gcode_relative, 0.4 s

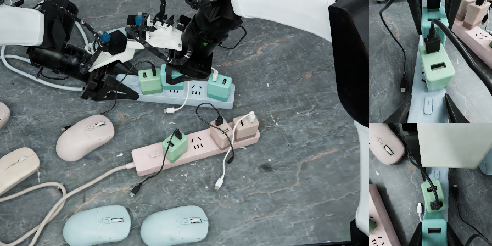R 354 -32 87, 6 43 -90, 98 -18 -2, 25. L 375 43 25, -19 -86 -47, -98 21 1, 44. Camera -119 -12 724, 50 -4 -87, -9 -100 0

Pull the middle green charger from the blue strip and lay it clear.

T1 G91 G1 X3.1 Y-1.0 Z2.2 A0.4 B-0.4 C-0.4 S0.0
T2 G91 G1 X-0.2 Y0.0 Z0.2 A0.0 B-0.1 C0.2 S0.0
